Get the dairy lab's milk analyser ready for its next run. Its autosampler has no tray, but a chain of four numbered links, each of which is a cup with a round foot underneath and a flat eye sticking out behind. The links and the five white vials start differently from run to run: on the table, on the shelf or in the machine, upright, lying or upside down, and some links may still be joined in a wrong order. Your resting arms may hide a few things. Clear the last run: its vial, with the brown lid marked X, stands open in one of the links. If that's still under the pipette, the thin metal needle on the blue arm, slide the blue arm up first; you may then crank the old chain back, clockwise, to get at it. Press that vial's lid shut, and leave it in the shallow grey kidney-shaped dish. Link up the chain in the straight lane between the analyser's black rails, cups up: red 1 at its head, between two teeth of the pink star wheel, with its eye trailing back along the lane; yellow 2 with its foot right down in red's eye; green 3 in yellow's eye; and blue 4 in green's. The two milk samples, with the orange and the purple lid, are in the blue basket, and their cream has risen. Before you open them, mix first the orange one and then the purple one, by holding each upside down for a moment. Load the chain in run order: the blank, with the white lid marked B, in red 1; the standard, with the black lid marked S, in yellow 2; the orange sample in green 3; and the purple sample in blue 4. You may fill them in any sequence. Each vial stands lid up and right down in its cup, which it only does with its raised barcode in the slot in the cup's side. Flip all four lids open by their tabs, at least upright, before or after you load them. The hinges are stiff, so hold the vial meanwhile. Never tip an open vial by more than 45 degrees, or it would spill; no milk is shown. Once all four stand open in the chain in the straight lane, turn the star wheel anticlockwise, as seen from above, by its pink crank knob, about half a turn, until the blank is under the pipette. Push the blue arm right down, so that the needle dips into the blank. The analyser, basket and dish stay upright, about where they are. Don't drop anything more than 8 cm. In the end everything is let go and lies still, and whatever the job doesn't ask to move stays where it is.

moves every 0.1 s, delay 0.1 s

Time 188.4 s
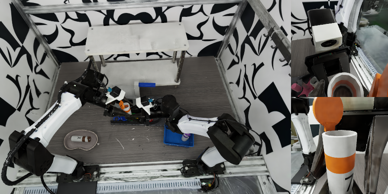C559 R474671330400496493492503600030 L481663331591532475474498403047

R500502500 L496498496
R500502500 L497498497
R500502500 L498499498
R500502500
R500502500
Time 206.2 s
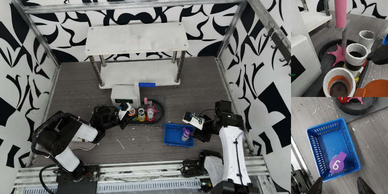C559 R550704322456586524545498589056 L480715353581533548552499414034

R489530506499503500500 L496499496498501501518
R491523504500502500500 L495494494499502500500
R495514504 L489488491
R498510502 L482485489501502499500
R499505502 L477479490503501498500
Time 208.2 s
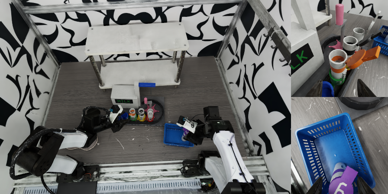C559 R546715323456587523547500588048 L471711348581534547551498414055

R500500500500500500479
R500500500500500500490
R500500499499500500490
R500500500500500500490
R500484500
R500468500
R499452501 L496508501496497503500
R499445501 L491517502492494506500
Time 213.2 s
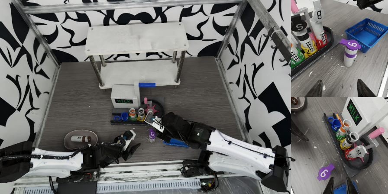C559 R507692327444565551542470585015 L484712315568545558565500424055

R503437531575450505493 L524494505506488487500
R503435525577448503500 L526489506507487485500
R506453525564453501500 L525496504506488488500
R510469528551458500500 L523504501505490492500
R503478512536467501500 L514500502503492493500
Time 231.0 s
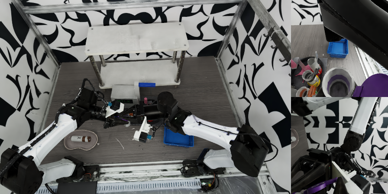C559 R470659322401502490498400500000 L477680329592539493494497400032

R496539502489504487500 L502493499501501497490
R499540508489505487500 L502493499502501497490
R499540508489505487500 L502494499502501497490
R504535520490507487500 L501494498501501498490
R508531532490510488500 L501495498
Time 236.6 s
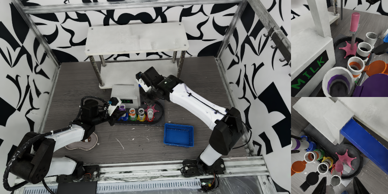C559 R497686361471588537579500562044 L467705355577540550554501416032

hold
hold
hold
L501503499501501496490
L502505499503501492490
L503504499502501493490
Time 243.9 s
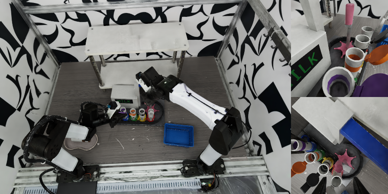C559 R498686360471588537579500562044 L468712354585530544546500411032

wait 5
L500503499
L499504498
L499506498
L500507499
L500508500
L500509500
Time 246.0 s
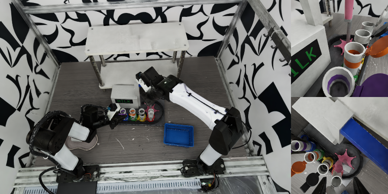C559 R497686360471588537579500562044 L468715354585529544546501411032

L499505499497500501490
L499505499497500502490
L499505499497500502490
L499505499497500502490
L499505499497500501490
L499505499497499501490
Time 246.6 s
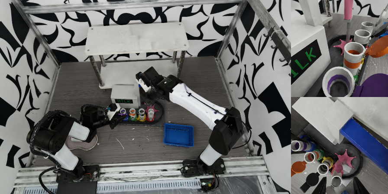C559 R497686360471588537579500562044 L468715354585529544545501411032

L499505499
L499504499
L503490502504501498490
L506476506510502496490
L506477506510502496522
L505477507510502496522
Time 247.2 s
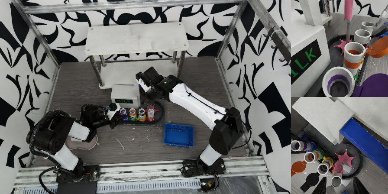C559 R497686360471588537579500562044 L468715354585530544545501411034

L505477507510502496517
L505476507511502496500
L506475507512502495500
L506474508512502495500
L502474506511502495500
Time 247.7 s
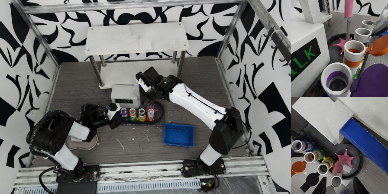C559 R497686360471588537579500562044 L468715354585530543545501411053

L499476502510501496500
R496497504502500502500 L490479496507501497500
R492494508504499504500 L484483490505501498500
R492510509503499502500 L473486482
R493528507500500500500 L467489475
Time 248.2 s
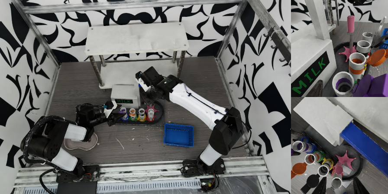C559 R496686362470587539579500562044 L465707355585523547546508412053

R497537504498500498500 L463485470496502501500
R501539500496500496500 L463483466493503502500
R501523500 L478494470491505502500
R500510501 L493508477489506501500
R500504500 L504516485489506500500
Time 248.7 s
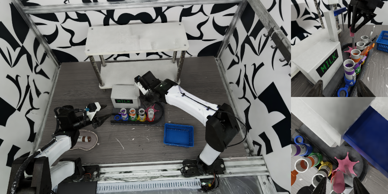C559 R495696363471588537579500562044 L449696348583521551550513414053

R501505499 L504513490492504500500
R502506498 L503504494497503500500
R502506498 L503501496
R502506498 L503498498
R502504498 L502497499
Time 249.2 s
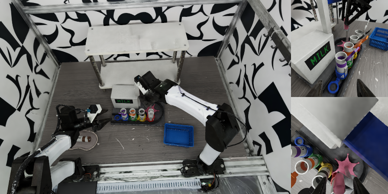C559 R495696363471588537579500562044 L450701345585527546547504412053

R501503499 L502497500
R501502499 L501498501
L501498501
hold
hold
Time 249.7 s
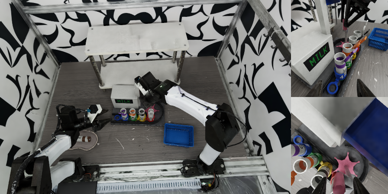C559 R495697363471588537579500562044 L450700345585526545546504411053

hold
hold
R500500500500500500468
R500500500500500500468
R500500500500500500482
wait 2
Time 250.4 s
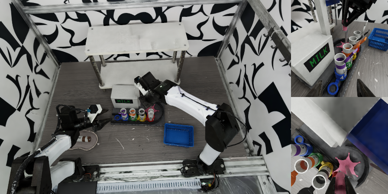C559 R495697363471588536578500562016 L450700345585526545546505411053

hold
R495501493498497502506
R488502485495494504500
R494505478494494502500
R500508471492495500500
R509511467492496498500
R517513465491498495500
R526513468491499494500
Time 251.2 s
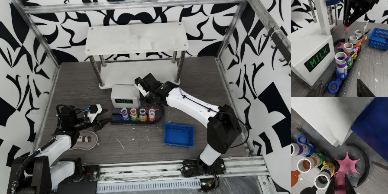C559 R495697361469588537578500563017 L450700345585526545546505411053

R534514471491501491500
R540513479492503490500
R544512486493504490500
R545510496495505490500
R547508505497507490500
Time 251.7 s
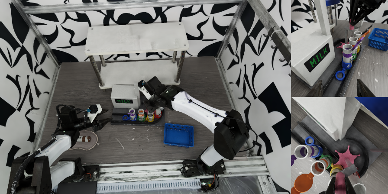C559 R500697357469588537577501564016 L450700345585526545546505411053

R543505516500508491500
R538502524503508492500
R529502521503507493500
R520499521504505494500
R515497521505504495500
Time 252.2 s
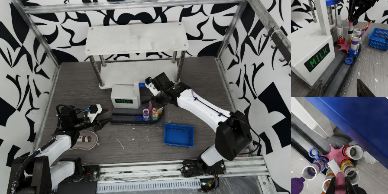C559 R508697361471588538579500561016 L450700345585526545546505411053

R514496525505504495500
R513496523506504495500
R510496517504503496500
R507497511503502497500
R506497509502501498500
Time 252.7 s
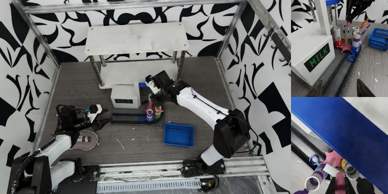C559 R508697364471588538579500561016 L450700345585526545546505411053

R503498507501500498500
R501498504500499499500
R499499502499498500500
R499499502
R499499502
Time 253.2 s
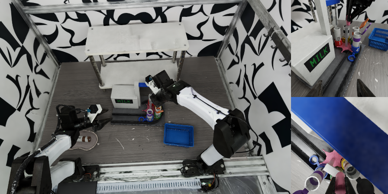C559 R508697364471588538579500562016 L450700345585526545546505411053

R499499502
R499499502
R499499502
R499499502
R499499502
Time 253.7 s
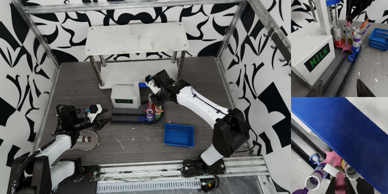C559 R508697364471589536578500562016 L450700345585526545546505411053

R499499502
R499499502
R499499502
R499499502
R499499502
R499499502
R499499502
R499499502
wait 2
R499499501501500500525
R499499501501500500525
R501499499500500500515
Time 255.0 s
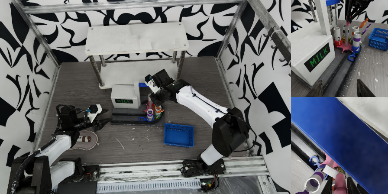C559 R507697365471588537578500563032 L450700345585526545546505411053

R502497497
R502497496
R502497496
R508486490498501499500
R513475484496501498500
R510453487502502502500
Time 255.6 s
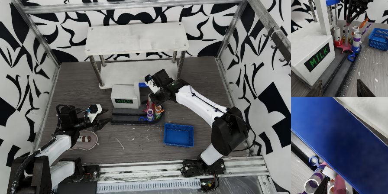C559 R507697365471589536578500563040 L450700345585526545546505411053

R505437492508502506500
R493434508513502510500
R484438523515503512500
R480469534510503508461
R478498540505503505461
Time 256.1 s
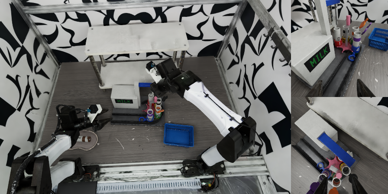C559 R507674367464580547579499562040 L450700345585526545546505411053

R484515530500503501482
R491515518
R496502508
R497493505502502503500
R498494505502502503500
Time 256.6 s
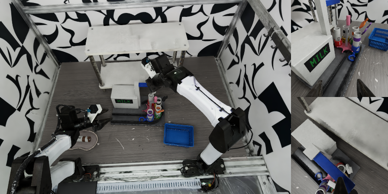C559 R501675375463578550579499561000 L450700345585526545546505411053

R498495504502501503500
R498497503
R499498502
hold
hold
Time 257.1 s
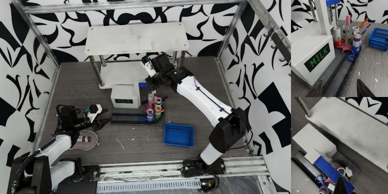C559 R501673376462577552580500560000 L450700345585526545546505411053

hold
hold
hold
hold
hold
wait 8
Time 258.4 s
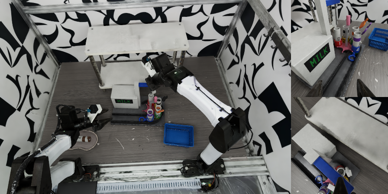C559 R501674377462577552580500560000 L450700345585526545546505411053

hold
R501509498500500499500
R502519496
R502525496498500499500
R501523498499500499500
R500522500498500498500
R501525499498500498500
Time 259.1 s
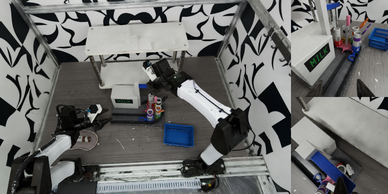C559 R502680375462578551580500560000 L450700345585526545546505411053

R501519499498500498500
R501521498497500497500
R502519498497500497500
R502520497497500497500
R502518497497500497500
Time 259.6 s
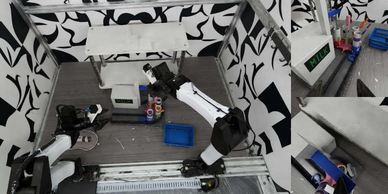C559 R502686375463578550580500560000 L450700345585526545546505411053

R502517497497501497500
R502516498497501497500
R502518497496500497500
R503519497496500497500
R502521496496500497500
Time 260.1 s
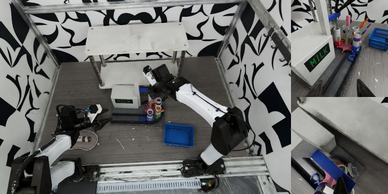C559 R502688374463579550580500560000 L450700345585526545546505411053

R503521496495500496500
R504521495495500496500
R504521495494500495500
R504521495494500495500
R504521494494501495500
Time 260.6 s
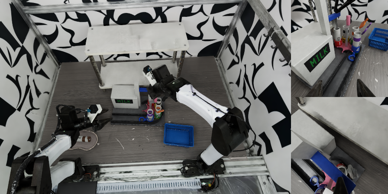C559 R502688375462577551580500560000 L450700345585526545546505411053

R504521494494501495500
R504520494494500495500
R505520495494500496500
R505520495494500496500
R504520494493500496500
R504520494493500495500
R504520494493500495500
R504507494494500496500
R503494495495500496500
R503481495496500497500
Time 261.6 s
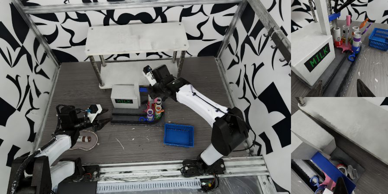C559 R502688375462578551580500560000 L450700345585526545546505411053

R504469494497500498500
R507456490500500500540
R510445486503500502540
R512437484506500504536
R512427484509500506511
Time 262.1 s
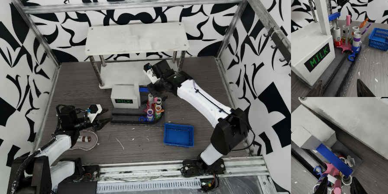C559 R505681371466583545580500560042 L450700345585526545546505411053

R507438490510500506506
R503456495508500505500
R501476498505500503500
R500483500504500503500
R498481502505500503500
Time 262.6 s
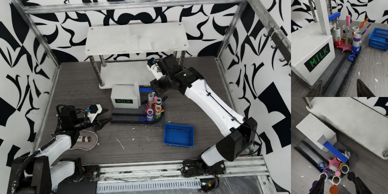C559 R508669367464580548580500559050 L450700345585526545546505411053

R498480503506500504500
R498480503506500504500
R498483503505500503500
R498486503504500503500
R498491502503500502500
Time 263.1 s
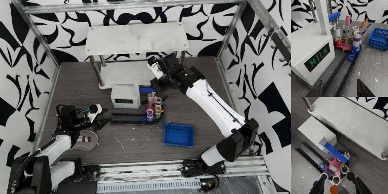C559 R508666367463578550580500559050 L450700345585526545546505411053

R499497501
hold
hold
R500502500
R500503500
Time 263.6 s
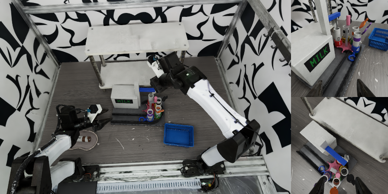C559 R507664368462576552580500559050 L450700345585526545546505411053

R500503500
R500503500
R500503500
R500503500
R500503500
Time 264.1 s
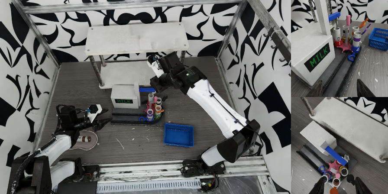C559 R507663368462576552580500559050 L450700345585526545546505411053

R500503500
R500503500
R500502500
hold
hold
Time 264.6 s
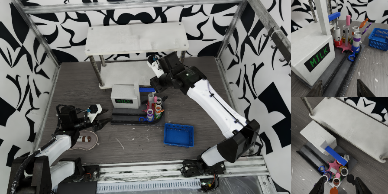C559 R507664368462576552580500559050 L450700345585526545546505411053

hold
hold
hold
hold
hold
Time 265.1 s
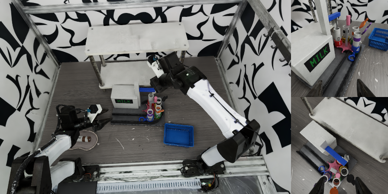C559 R507664368462576552580500559050 L450700345585526545546505411053

done
